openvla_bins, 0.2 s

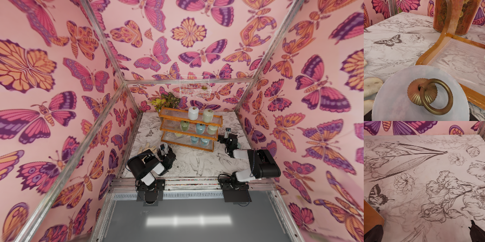R 385 129 938, 7 -41 91, 100 2 -7, 94. L -155 238 891, -30 -52 80, 94 -28 17, 75. Camera 893, -1 -63 -77

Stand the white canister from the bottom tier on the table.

128 128 128 128 128 128 255 127 128 129 128 127 128 157
